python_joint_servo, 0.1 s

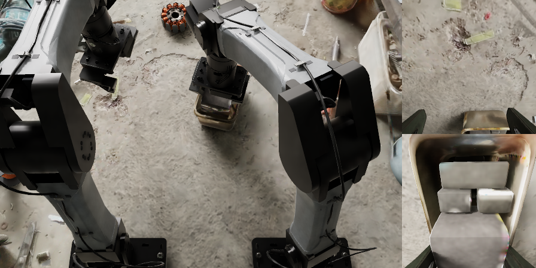R joints 26 113 90 -65 0 43, 340 -23 90, 2 0 -100, -29 -96 -1, 68. L joints 1 112 101 -79 1 -73, 371 194 148, 0 -2 -100, 96 -28 1, 92. Camera -2 9 724, 36 1 -93, 0 -100 -1
right.servo_j([0.454, 1.981, 1.569, -1.140, 0.003, 0.746])
right.gripper.move(0.068)
left.servo_j([0.016, 1.952, 1.760, -1.377, 0.013, -1.266])
left.gripper.move(0.092)

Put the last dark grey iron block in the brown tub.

right.servo_j([0.449, 2.014, 1.543, -1.107, 0.000, 0.740])
right.gripper.move(0.027)
